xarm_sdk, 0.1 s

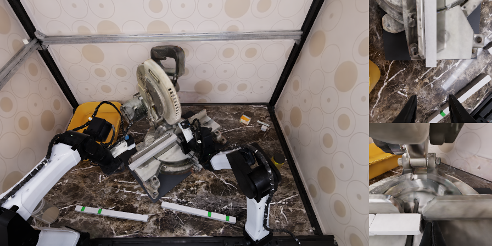R 443 -46 104, 72 60 -35, 64 -77 -1, 0. L 262 190 171, 20 -24 -95, -77 -64 0, 44. Camera -129 -65 882, 64 0 -77, -1 -100 -1
right.set_servo_cartesian([443.4, -46.4, 104.3, -178.3, -69.3, 38.4])
right.set_gripper_position(0)
left.set_servo_cartesian([261.7, 190.4, 171.1, -179.9, -18.0, -50.6])
left.set_gripper_position(384)

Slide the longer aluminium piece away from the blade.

right.set_servo_cartesian([444.2, -45.6, 107.3, -178.6, -70.3, 38.7])
left.set_servo_cartesian([261.5, 190.4, 171.0, -179.9, -17.9, -50.6])
